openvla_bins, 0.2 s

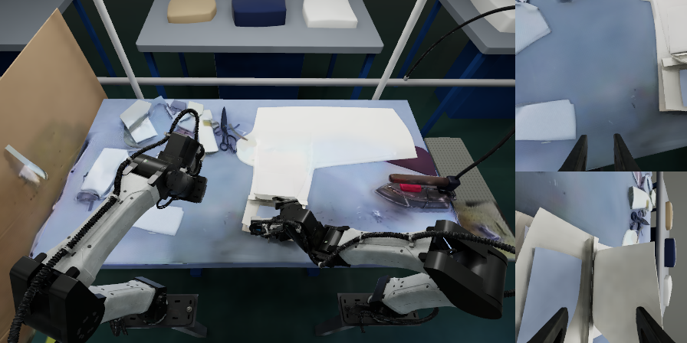R 54 113 810, -42 -31 86, 2 -94 -33, 62. L -176 52 754, 7 20 98, 97 21 -11, 24. Camera 825, 1 -56 -83

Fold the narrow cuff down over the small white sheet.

128 128 128 128 128 128 168 128 128 128 128 128 128 65
